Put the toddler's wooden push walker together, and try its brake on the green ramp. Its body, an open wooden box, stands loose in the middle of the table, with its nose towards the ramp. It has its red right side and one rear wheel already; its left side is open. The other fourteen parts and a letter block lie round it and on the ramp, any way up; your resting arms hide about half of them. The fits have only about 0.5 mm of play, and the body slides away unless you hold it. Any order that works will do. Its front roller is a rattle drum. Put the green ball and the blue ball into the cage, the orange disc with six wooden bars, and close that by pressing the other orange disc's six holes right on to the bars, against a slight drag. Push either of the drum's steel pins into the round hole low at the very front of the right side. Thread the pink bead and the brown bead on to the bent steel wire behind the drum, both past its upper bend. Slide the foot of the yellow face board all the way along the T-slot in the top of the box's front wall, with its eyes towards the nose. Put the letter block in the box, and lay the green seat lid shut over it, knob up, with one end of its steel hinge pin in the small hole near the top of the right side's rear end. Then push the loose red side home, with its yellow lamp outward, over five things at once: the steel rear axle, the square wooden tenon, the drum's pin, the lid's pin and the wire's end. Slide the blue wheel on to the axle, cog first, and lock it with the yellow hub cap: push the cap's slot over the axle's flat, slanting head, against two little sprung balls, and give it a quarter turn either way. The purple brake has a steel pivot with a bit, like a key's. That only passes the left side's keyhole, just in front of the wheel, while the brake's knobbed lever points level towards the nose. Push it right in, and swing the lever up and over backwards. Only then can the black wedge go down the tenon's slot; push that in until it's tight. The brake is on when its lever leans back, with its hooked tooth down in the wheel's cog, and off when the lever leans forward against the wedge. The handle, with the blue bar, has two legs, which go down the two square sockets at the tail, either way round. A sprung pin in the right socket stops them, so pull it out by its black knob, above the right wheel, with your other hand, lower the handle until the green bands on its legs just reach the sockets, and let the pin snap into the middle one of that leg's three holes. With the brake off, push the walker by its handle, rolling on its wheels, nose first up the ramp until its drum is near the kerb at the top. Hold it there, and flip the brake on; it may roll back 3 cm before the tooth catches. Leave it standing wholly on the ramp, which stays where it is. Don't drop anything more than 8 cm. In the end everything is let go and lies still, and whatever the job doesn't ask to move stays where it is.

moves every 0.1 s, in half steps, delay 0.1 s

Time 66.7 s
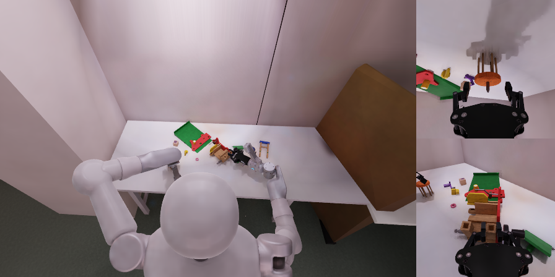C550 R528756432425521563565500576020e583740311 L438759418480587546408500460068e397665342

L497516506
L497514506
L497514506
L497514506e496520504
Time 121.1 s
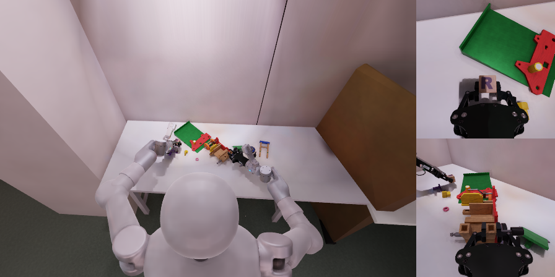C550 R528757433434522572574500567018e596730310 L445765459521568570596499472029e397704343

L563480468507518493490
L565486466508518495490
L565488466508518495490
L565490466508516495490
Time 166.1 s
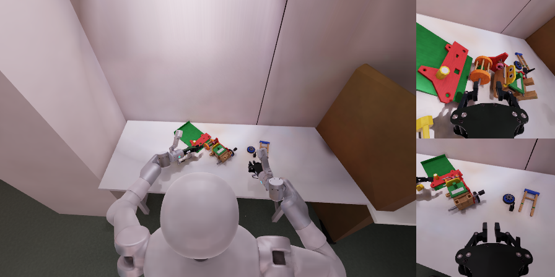C550 R554734399481551584597500522014e609726282 L482758446573534560567446449034e401726334

L468504521519506532500
L470504519519506532500
L472504519519508530500
L472508519519508530500
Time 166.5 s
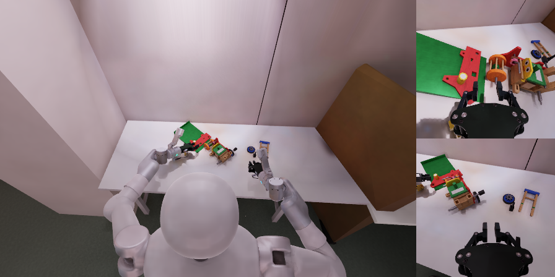C550 R554734399481551584597500522014e609726282 L475760450567542562574471440035e400721337

L474510519517506528500
L485506512510504517500
L489504509510504515500
L489506507510504517500
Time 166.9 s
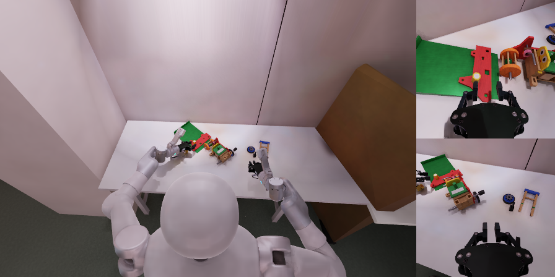C550 R554734399481551584597500522014e609726282 L470762453561546564575490435035e400718339

L489506507510504515500e502502500
L489506507509504513500e502504500
L498504502505502506500
L500506500503502506500
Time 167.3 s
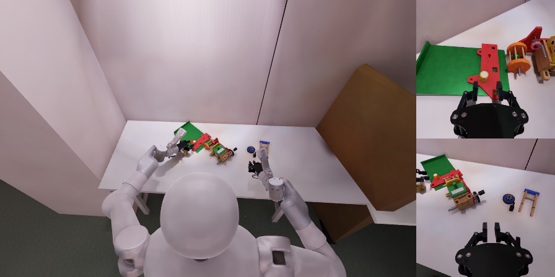C550 R554734399481551584597500522014e609726282 L467763455557548566574503433035e400717339

L498508502505502510500
L495508507507504511500
L498502504505504508500
hold
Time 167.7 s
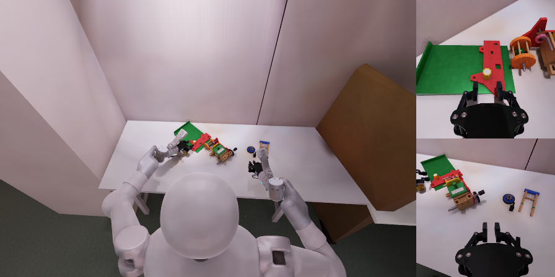C550 R554734399481551584597500522014e609726282 L466765456555550567573510432035e400717339

L506498499
L506500497
L506500497
L504498498
L504500498
hold
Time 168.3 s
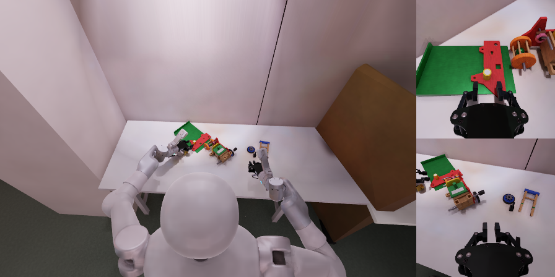C550 R554734399481551584597500522014e609726282 L466765456555550567573511432035e400717340

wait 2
L511508513
L518514522
L522514524
L512508515
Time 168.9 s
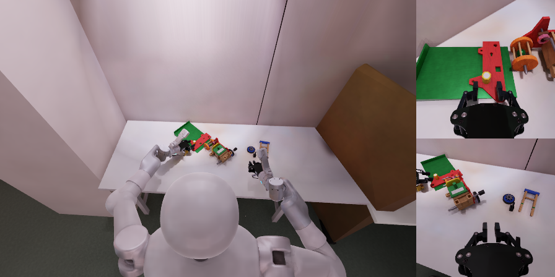C550 R554734399481551584597500522014e609726282 L468767458556550566572510432035e404717342

L509506513
L507506513
L509506513
L509506511500498498500
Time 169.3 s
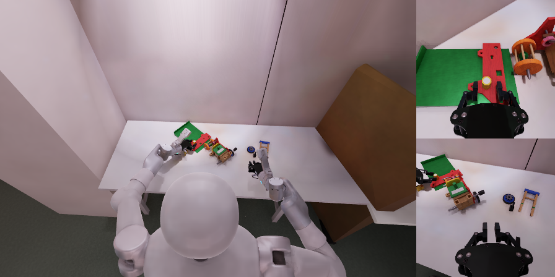C550 R554734399481551584597500522014e609726282 L471768461556550566572510432035e408717344

L505506510
L507506509
L505506512
L505502508
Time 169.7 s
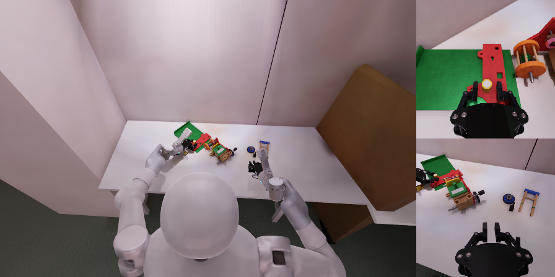C550 R554734399481551584597500522014e609726282 L472770463555550567573509432035e412717345

L500500504
hold
L498498502500500500472
L500498502500500500472
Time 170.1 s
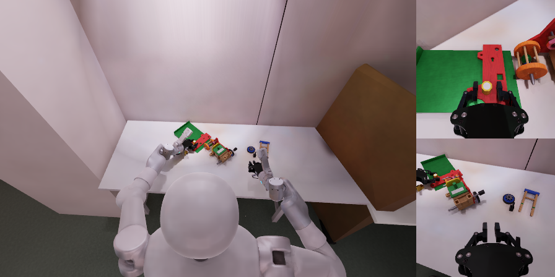C550 R554734399481551584597500522014e609726282 L472770463556550567573509432031e413717346

L498498502500500502482
L500500502500500500491
L500500502500500500491
L500500500500500500491
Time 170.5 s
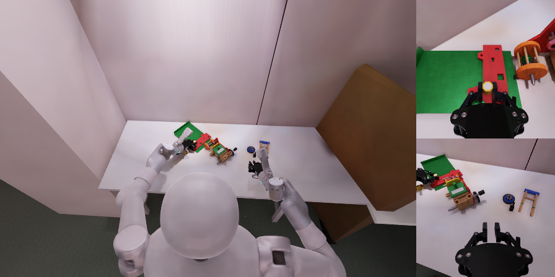C550 R554734399481551584597500522014e609726282 L472770463555550567573510432018e413717346

hold
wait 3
R492502503507494491500 L498476500
R484502504513490485500 L500452500
R474508501516484478500 L499432490
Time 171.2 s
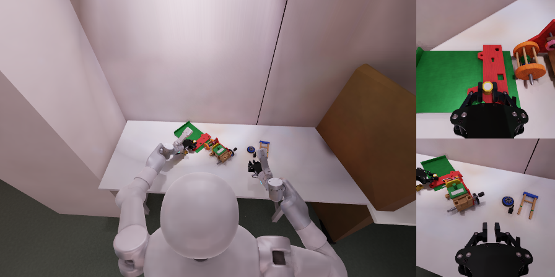C550 R553734400481548586597495524014e609725282 L472768463555551566573510432018e412716345

R470506501520480476500 L500428478
R472510499516482478500 L499430468500502498490
R476510498512486481500 L502432464
R478504500512488483500 L500438464500502496490
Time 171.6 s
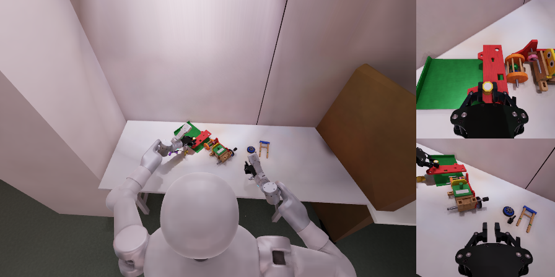C550 R548735401478540589591476534014e612720281 L473755458556551566573509432018e403713343

R478502502512488483505 L502438462
R476504502514486483505 L500438460
R478504502515486485500 L502438460500500498490
R480506502513488485500 L502440460500502496490
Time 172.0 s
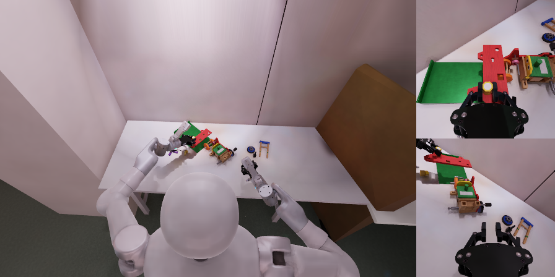C550 R544735401474533591584461538019e613718282 L473743450557550565572507431018e395711339

R478504502512488483500 L504440457
R478504502512488483500 L504442457500502496490
R478504502512488483500 L506442455
R478504502514486483500 L505444453498500496490e482504484
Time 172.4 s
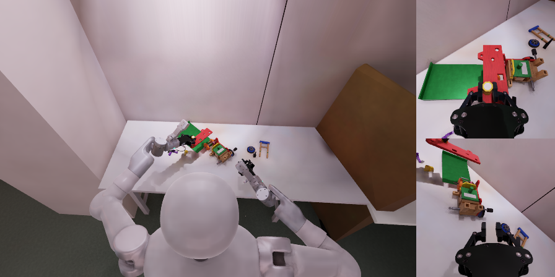C550 R539735402470528591575447541019e614717283 L474731441559550564572504430018e390710335

R478502504515486485500 L507446453e486506485
R478506504513488485500 L511454449500502496490
R476504502512488483500 L511456445500504496490
R476504502512488483500 L511460445498502496490
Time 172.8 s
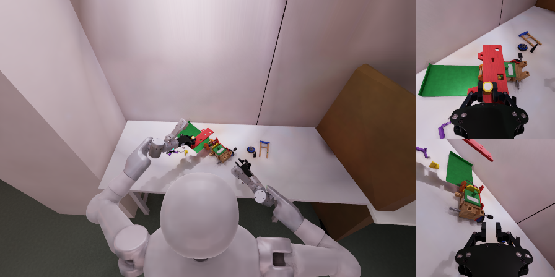C550 R535736403465523591563434541019e614717285 L476721431560549563571502430018e386710332

R476502504515488485506 L514470442497502494490
R474504505515486485506 L522482434497504494490
R476504502513488485500 L520492436495504494490
R478502502512488483500 L525516445495502494490
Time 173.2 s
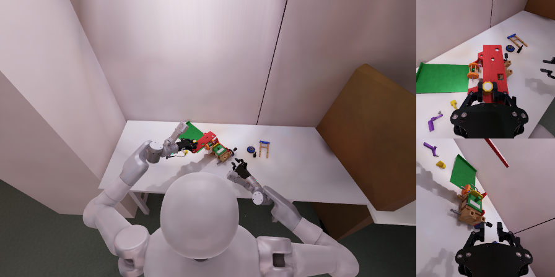C550 R530736403459518589551423539024e613718287 L479715419563548561570498429018e383711328

R474502503514486483500 L528542453495502494490e486510477
R478502504515488485500 L530552455495504494490e488510477
R478504504513488485500 L519562470496502496490
R476504504514488483500 L522570480496502496490
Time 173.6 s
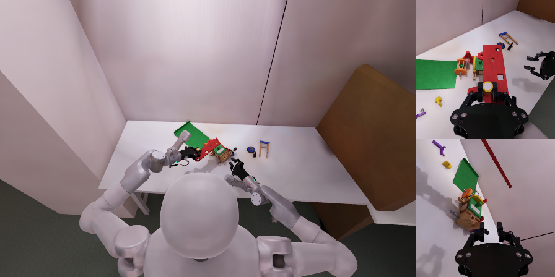C550 R526737404453514587537414534024e612718289 L484722410566547559569493428018e381714324

R476502504514488483500 L521572484496502496490
R474504503514486483500 L521562486496504496490
R476502502514486483500 L515556490
R480504504511488485500 L512542495
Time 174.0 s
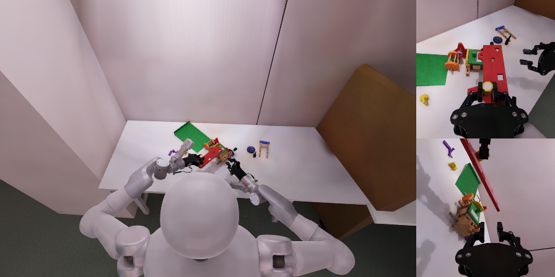C550 R521737404447512584522406527024e612719292 L488734408568546557568491427018e382717322

R476502504514486483500 L508524497
R474502505518486480500 L504508500
R480502504513490487500
R484502502509490487500
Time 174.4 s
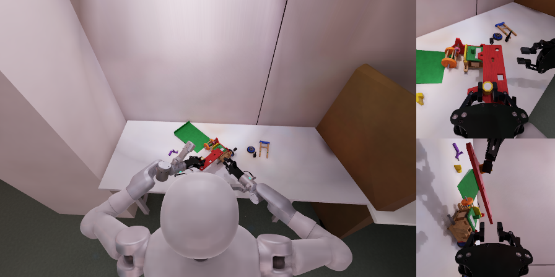C550 R517738405441510580508402518024e611719295 L488738407568547557567490427018e382719321

R484502502511490487500
R484500504511490487500
R486502501509492489500
R486500503511492489500
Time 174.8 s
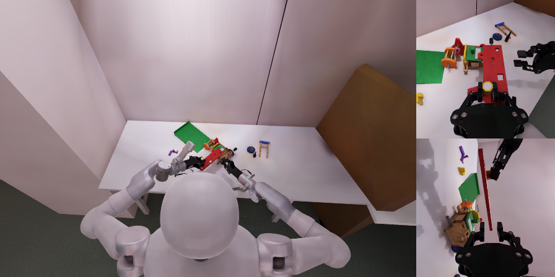C550 R514739405436510576498401512024e610719297 L489738407568547556567490427018e382719322

R482502502511490487500
R488500501507494491500
R494498501
hold
